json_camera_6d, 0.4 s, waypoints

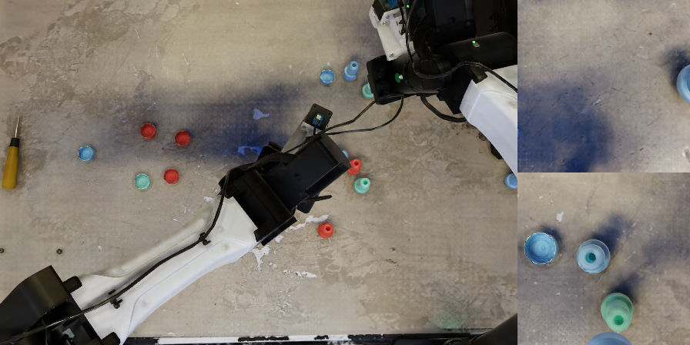R 199 -153 701, -13 -15 98, 95 -30 8, 17. L 59 -12 713, 22 -26 94, 88 46 -8, 49. Camera 752, 1 -21 -98
{"right": {"position": [0.199, -0.153, 0.701], "rotation": [-0.286, -0.941, -0.183, 0.950, -0.304, 0.078], "gripper": 0.017}, "left": {"position": [0.059, -0.012, 0.713], "rotation": [0.411, -0.849, -0.332, 0.885, 0.460, -0.079], "gripper": 0.049}}

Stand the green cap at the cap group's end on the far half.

{"right": {"position": [0.126, -0.196, 0.704], "rotation": [-0.336, -0.934, -0.120, 0.933, -0.347, 0.092], "gripper": 0.002}, "left": {"position": [0.011, 0.080, 0.675], "rotation": [0.220, -0.917, -0.333, 0.970, 0.242, -0.028], "gripper": 0.050}}
